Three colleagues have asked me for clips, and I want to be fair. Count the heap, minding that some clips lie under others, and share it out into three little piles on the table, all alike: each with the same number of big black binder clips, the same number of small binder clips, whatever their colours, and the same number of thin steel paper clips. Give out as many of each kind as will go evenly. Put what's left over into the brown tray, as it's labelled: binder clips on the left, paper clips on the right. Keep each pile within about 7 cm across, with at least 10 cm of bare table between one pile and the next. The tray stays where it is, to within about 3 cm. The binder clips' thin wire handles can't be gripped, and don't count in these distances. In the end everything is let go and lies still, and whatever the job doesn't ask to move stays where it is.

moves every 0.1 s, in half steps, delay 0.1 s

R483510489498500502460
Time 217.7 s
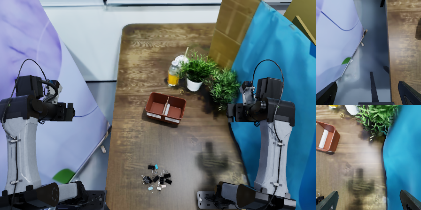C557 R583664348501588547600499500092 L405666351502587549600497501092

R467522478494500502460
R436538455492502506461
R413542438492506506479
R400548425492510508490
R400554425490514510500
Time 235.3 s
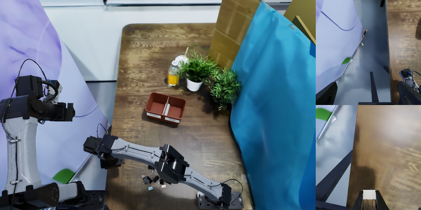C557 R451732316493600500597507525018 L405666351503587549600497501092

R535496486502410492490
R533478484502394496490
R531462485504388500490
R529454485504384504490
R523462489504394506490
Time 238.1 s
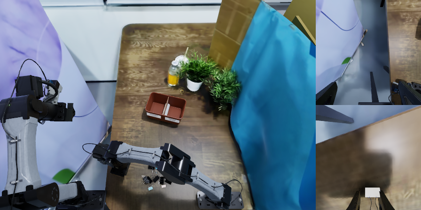C557 R462740311503600499529500596028 L405666351503587549600497501092

hold
R492470502504500508500
R486442505505500514500
R502420496505478514500
R518402493507454514500
R547414482509428512500
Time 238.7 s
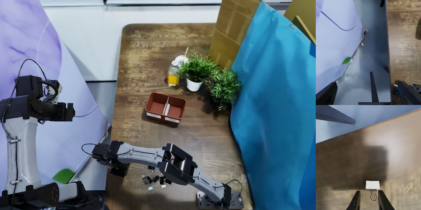C557 R463735310500600499523501597028 L405666351503587549600497501092

R567438471511410511500
R580466466512400509515
R582482464512396507515
R574498468512406505507
R563508473510418506500
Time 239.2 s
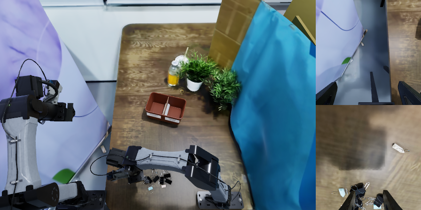C557 R480728301495600501469498595042 L405666351503587549600497501092

R541516486508446504500
R524520495506470504500
R504508504506486504500
R500496506504494504500
R494488508504498506500
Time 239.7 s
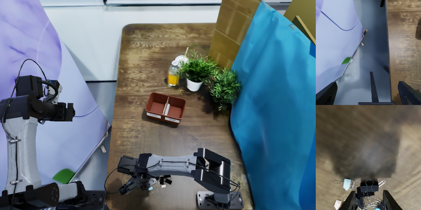C557 R488733297495600501443497582042 L405666351503587549600497501092

R494488510504500506500
R494486510504500506500
R492486510504500506500
R494488510504500504500
R496492508
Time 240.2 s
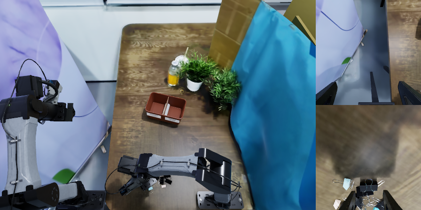C557 R488732297493600501442495581042 L405666351503587549600497501092

R496496508
R496496508
R496496506
R496496506
R496496504
R496496502
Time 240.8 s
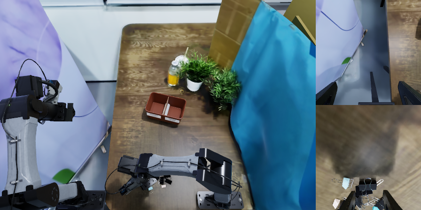C557 R488732297493600502442495581042 L405666351503587549600497501092

R496496502
R496496502
R496496502
R496496500
R496498500
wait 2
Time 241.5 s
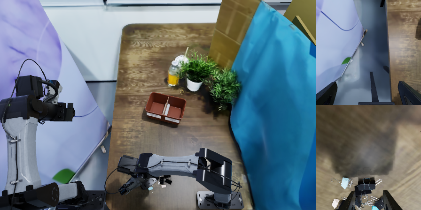C557 R487732297493600502442494581042 L405666351503587549600497501092

hold
R504512504502500496500
R510526508504500490500
R514536509505500486500
R516548505501500484500
R516552501499500482500
R516550499497500484500
R512538499499500488500
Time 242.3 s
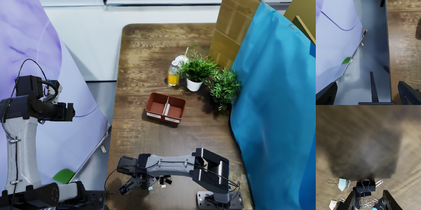C557 R488735298497600504442495581042 L405666351503587549600497501092

R510530498498500490500
R510528498498500490500
R510528498498500490500
R510528498498500490500
R510528498498500490500
R510522498498500492500
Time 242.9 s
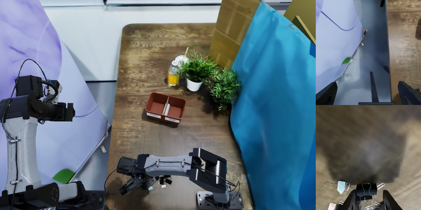C557 R489737298499600504441496581042 L405666351503587549600497501092

R506512498
R504504498
R504502500
R504502500
R502502498
R502502498
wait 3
R502500500500500500460
R502500500500500500460
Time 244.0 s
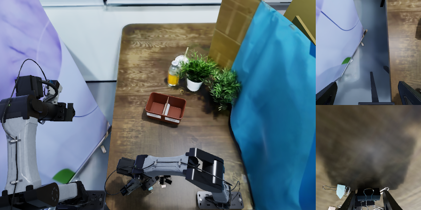C557 R489739298502600504441498581036 L405666351503587549600497501092

R502502500500500500470
R502500498500500500470
R502502498500500500470
R496480502502500508490
R488456503503500514490
R486446503505500518490
R484438503505500520490
R488452503503500516490
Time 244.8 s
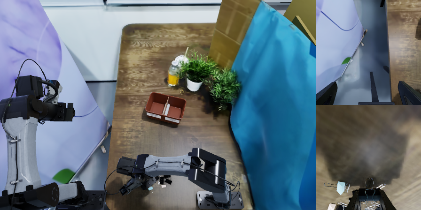C557 R488736299498600505442495581031 L405666351503587549600497501092

R494468502504500510490
R496478500502500508490
R498480500502500506490
R498478502502500506490
R496478502502500508490
R498482500502500506490
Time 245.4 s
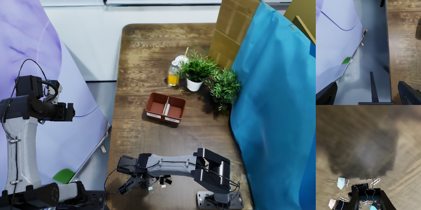C557 R487732299494600506442492581031 L405666351503587549600497501092

R500490500
hold
R504504500
R504504498
R502504498
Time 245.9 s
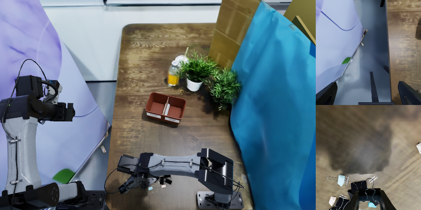C557 R487730299492599506442490581031 L405666351503587549600497501092

hold
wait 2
R481498511498524498490
R463496520494548498490
R436496531492574496490
R422502538490592496490
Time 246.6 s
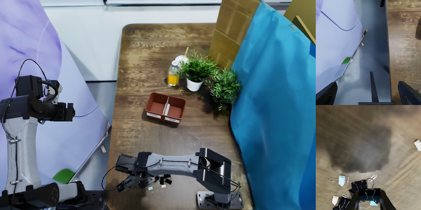C557 R485729300494600506451492587031 L405666351503587549600497501092

R420508542490602496490
R420508542490608496490
R420520540490600498490
R422532536490592500490
R447554523490564500490
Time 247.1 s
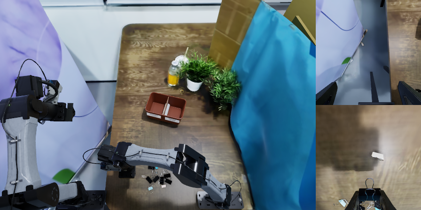C557 R467730309501600503511497599031 L405666351503587549600497501092

R469568513492538500490
R486552503494520498490
R492534500494512498490
R496524500494508498490
R496524500496506498490
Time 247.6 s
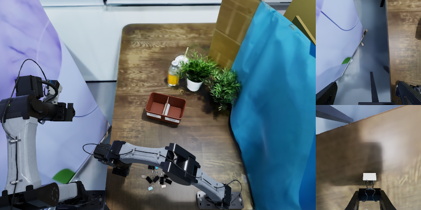C557 R465735310501600502526498597031 L405666351503587549600497501092

R496524500496506498490
R496524500496506498490
R496520500496504498514
R496510502498502500510
R494500504500502502508
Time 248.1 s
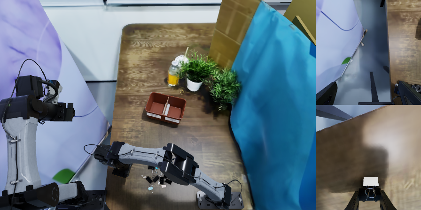C557 R465739310503600500528499596036 L405666351503587549600497501092

R492494504
R494494502
R496496502
hold
hold
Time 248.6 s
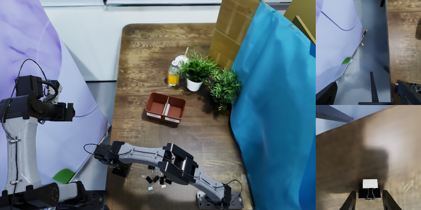C557 R464738310502600500529500596041 L405666351503587549600497501092

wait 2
R494472502502498506500
R488444503503498514500
R508422506505488514500
R530402507505476512500
R581408514507454512491
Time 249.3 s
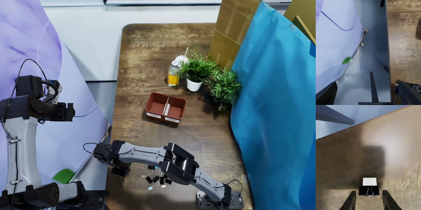C557 R464735311499600501527500596041 L405666351503587549600497501092

R629438516510438506491
R661474516510426502495
R667492516512418499500
R640508509510428498500
R610518505508438498500
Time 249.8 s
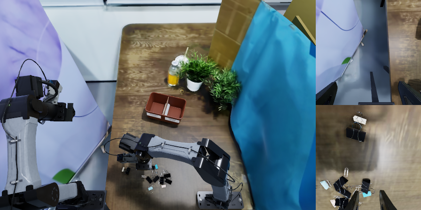C557 R489726315493600504495496600032 L405666351503587549600497501092

R570528497506456498500
R550532492502470496500
R529518489502482498500
R523506489500490500500
R516498491500494500500
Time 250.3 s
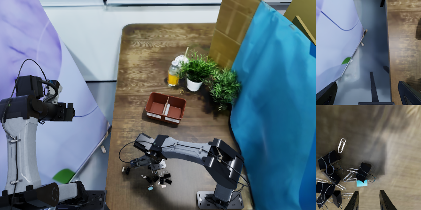C557 R500732317492600505474493596032 L405666351503587549600497501092

R516496491
R516494491
R516494491
R512496493
R506498496
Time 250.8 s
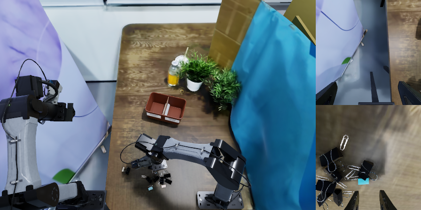C557 R501731316492600505473492596032 L405666351503587549600497501092

R504502496
R504502496
hold
hold
hold
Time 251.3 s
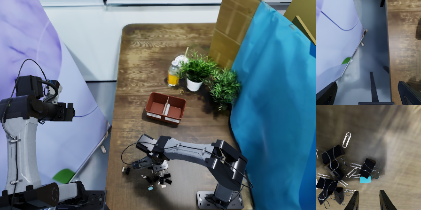C557 R502732316492600505472493596032 L405666351503587549600497501092

hold
R506516502500500494500
R512532505501502486500
R516542503499502484500
R520554501497502480500
R518550501497500482500
R516542501497500484500
R512532503499500488500
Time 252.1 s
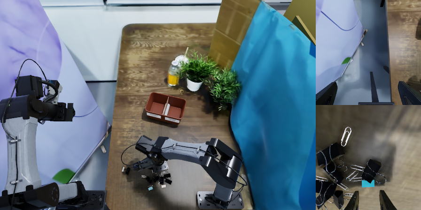C557 R503736315498600503472497596032 L405666351503587549600497501092

R510526502500500490500
R508522504500500490500
R508522504500500490500
R508520504500500492500
R508520504500500492500
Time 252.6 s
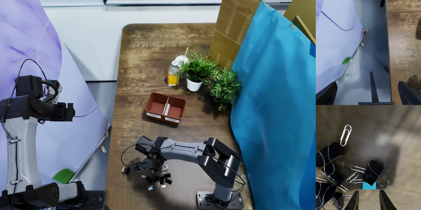C557 R504737315499600502472498596032 L405666351503587549600497501092

R506514504500500494500
R502508504
R500502504
R498500504
R496498502
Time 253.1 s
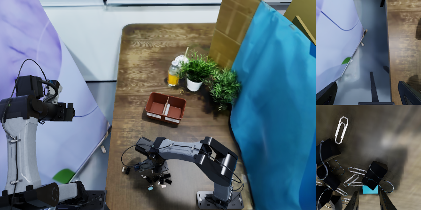C557 R505740315503600502472499596032 L405666351503587549600497501092

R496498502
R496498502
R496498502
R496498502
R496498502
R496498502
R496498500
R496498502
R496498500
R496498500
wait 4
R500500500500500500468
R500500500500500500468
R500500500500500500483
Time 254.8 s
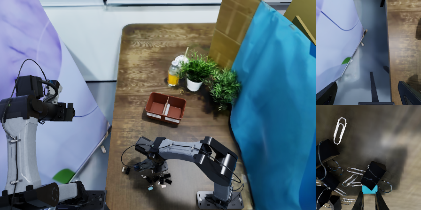C557 R505740315503600502472499596018 L405666351503587549600497501092

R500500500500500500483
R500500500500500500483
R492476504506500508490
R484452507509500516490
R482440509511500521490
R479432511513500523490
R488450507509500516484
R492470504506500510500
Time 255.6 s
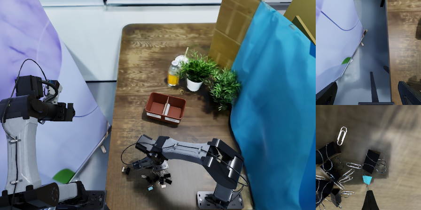C557 R503734317496600506472493596000 L405666351503587549600497501092

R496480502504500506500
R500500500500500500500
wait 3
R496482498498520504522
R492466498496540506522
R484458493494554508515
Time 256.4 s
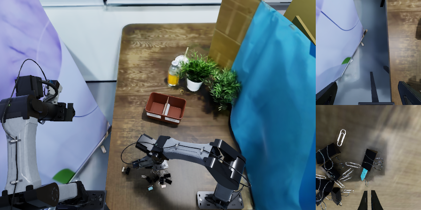C557 R502732317495600506476492597014 L405666351503587549600497501092

R478456491494560510500
R479482489494552510500
R481508485494542510500
R489524485494526506500
R501536484494516500500
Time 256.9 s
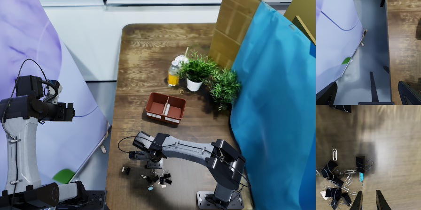C557 R497728318490599507506493600022 L405666351503587549600497501092

R513534481492508496500
R519528479492504494500
R517520479494502494500
R515518481494502494500
R515518481494502494500
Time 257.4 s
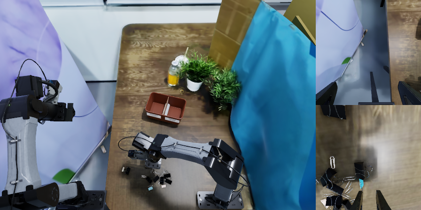C557 R496730318489599507511494599022 L405666351503587549600497501092

R515518481494500494500
R513516483496500496500
R509510488
R502504496
hold
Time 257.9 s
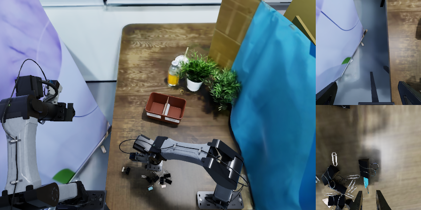C557 R498732316492600505511496599022 L405666351503587549600497501092

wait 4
R500498500500500500508
R500498500500500500508
R500498500500500500505
hold
hold
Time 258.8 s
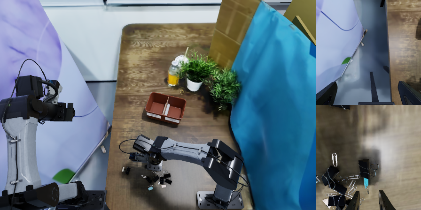C557 R498732316492600505511496599030 L405666351503587549600497501092

hold
R506518496496500494488
R512538495493502488488
R516548493491502484493
R516548493491502484500
R512532495495500488500
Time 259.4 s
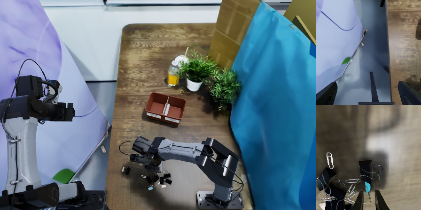C557 R500737315497600502511498599019 L405666351503587549600497501092

R510522496496500492500
R506512498
R506508500
R504508500
R504508500
R504508500
R504508500
R504508500
R504508500
R504506500498500496482
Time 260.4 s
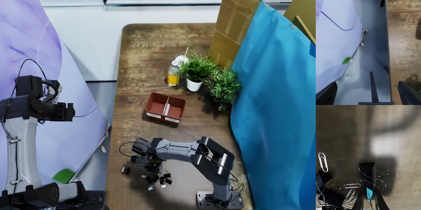C557 R501740314501600500511500599019 L405666351503587549600497501092

R504506500498500496482
R504506500498500498494
R504506500500500498494
R504506498498500498494
R496478504504500506494
R486450509509500516494
R483438511511500521494
R479424513513500525494
R486438509511500519494
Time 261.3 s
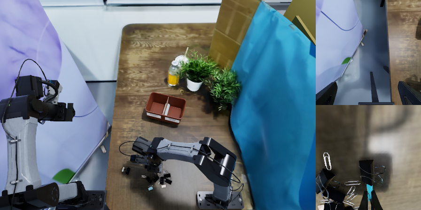C557 R499737315497600502511498599007 L405666351503587549600497501092

R492458506507500512494
R494472506506500508494
R496472504506500508494
R496472504506500508494
R496474504504500508494
R496478504504500506494
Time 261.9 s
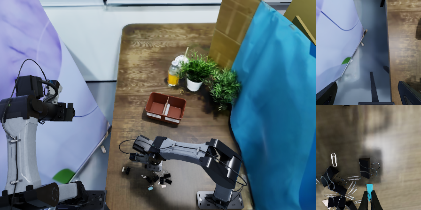C557 R498733316492600504512496599007 L405666351503587549600497501092

R498486502
R500494502
hold
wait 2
R501496520500480498494
R500494540500458496494
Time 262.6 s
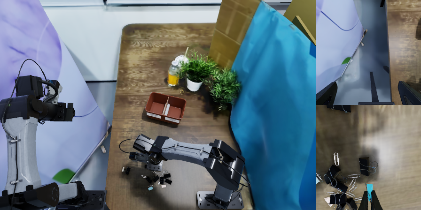C557 R498731316491599505511496599007 L405666351503587549600497501092

R493492562502434494494
R484496577502416494494
R488510578498406490494
R490516578497400488495
R488518578498396490495
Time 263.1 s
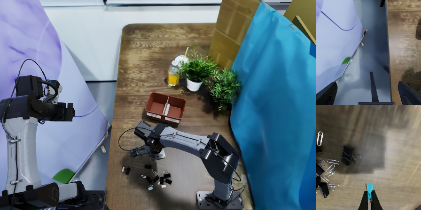C557 R500728328495600503472496596006 L405666351503587549600497501092

R486520577498394490495
R491532572498406492495
R493546570498420492495
R498560548498446492495
R499570528498466494495
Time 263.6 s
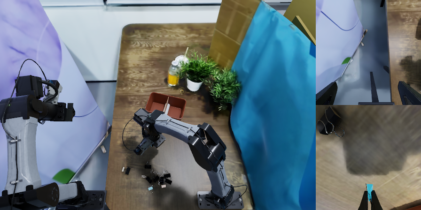C557 R499731342499600501427499568006 L405666351503587549600497501092

R499554514498482496495
R504540506496490496495
R508534502494494494495
R508534502494496494495
R508534502496498494495
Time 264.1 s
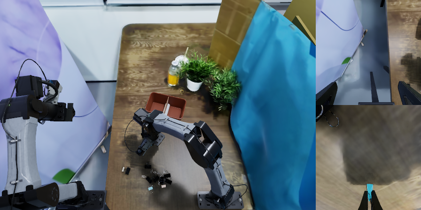C557 R498735344499600502420498560006 L405666351503587549600497501092

R508532502496500494495
R506526502496500496514
R504516502498500496511
R502506502500500498508
hold
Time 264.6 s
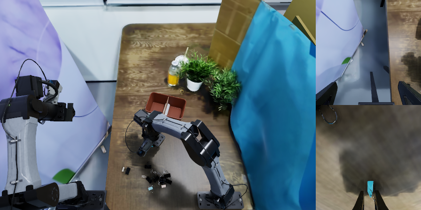C557 R499739344502600500419502559017 L405666351503587549600497501092

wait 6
R492470506506500508500
R485442511511500515500
R488430505509522514500
R488420499507544512500
R489426489503572512500
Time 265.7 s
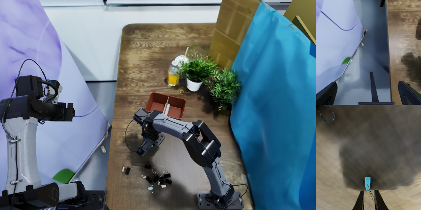C557 R499736345500600502422499562017 L405666351503587549600497501092

R485434481501592512500
R481440475501604512500
R478444465499608512500
R478450461499610512500
R482456459497614512500
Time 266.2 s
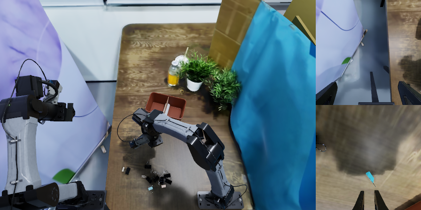C557 R497730342499600502466497594017 L405666351503587549600497501092

R486462453495614512500
R493470448493614512500
R495476446492614510500
R493478448492616510500
R488478449493616512528
